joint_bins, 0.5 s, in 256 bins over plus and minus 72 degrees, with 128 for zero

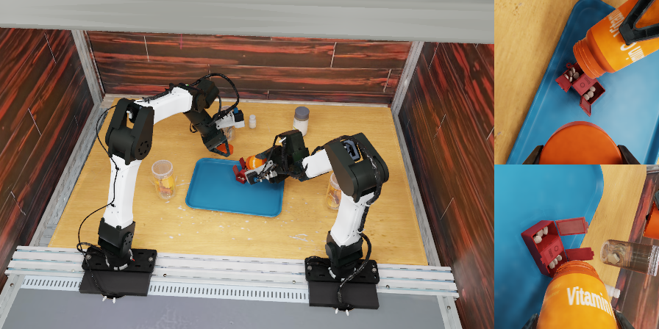R joints 27 91 36 17 -17 -96, 332 -78 91, 54 60 -58, 46 37 81, 54. L joints -26 117 96 -56 28 40, 361 42 123, -2 -51 -86, -94 -29 20, 53. Camera -606 -72 1093, 68 3 -73, 5 -100 1

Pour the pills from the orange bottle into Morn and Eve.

125 132 116 157 123 130 119 128 128 128 128 128 128 117
